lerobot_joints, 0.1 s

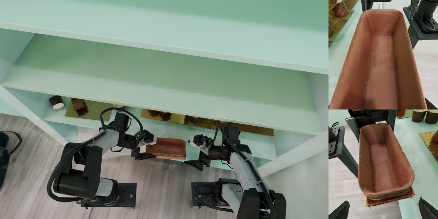R joints -6 61 22 -38 -60 -69, 166 -100 85, 19 85 -48, 96 -27 -10, 91. L joints -9 85 33 -31 60 81, 189 52 64, -8 -86 -50, -100 8 2, 74. Camera -84 20 917, 48 -2 -88, 0 -100 2
{"right_j1.pos": -5.5, "right_j2.pos": 61.3, "right_j3.pos": 21.8, "right_j4.pos": -38.5, "right_j5.pos": -60.0, "right_j6.pos": -69.3, "right_grip.pos": 99, "left_j1.pos": -9.4, "left_j2.pos": 85.0, "left_j3.pos": 32.8, "left_j4.pos": -30.8, "left_j5.pos": 59.9, "left_j6.pos": 80.8, "left_grip.pos": 81}

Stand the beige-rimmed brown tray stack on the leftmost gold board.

{"right_j1.pos": -14.2, "right_j2.pos": 56.5, "right_j3.pos": 22.1, "right_j4.pos": -50.6, "right_j5.pos": -64.5, "right_j6.pos": -75.6, "right_grip.pos": 100, "left_j1.pos": -9.4, "left_j2.pos": 84.9, "left_j3.pos": 32.8, "left_j4.pos": -30.8, "left_j5.pos": 59.9, "left_j6.pos": 80.7, "left_grip.pos": 76}
